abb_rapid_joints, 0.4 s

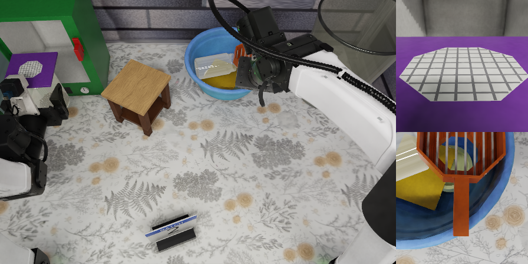R joints 25 106 94 -47 18 29, 441 -150 185, 57 -7 -82, -14 -99 -1, 40. L joints 11 102 25 77 7 0, 427 372 153, 100 8 -2, 8 -100 -1, 79. Camera -3 -2 709, 49 -2 -87, 0 -100 2
T_ROB_R: MoveAbsJ [25.1,105.9,93.8,-47.2,17.7,28.6], vmax, fine, tool0;
T_ROB_R: g_MoveTo 40.4;
T_ROB_L: MoveAbsJ [11.3,102.5,25.1,76.8,7.0,-0.5], vmax, fine, tool0;
T_ROB_L: g_MoveTo 79.4;

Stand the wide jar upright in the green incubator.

T_ROB_R: MoveAbsJ [25.1,107.9,95.2,-47.2,18.0,28.8], vmax, fine, tool0;
T_ROB_R: g_MoveTo 40.5;
T_ROB_L: MoveAbsJ [11.2,102.5,26.2,76.5,7.9,-0.8], vmax, fine, tool0;
T_ROB_L: g_MoveTo 50.2;
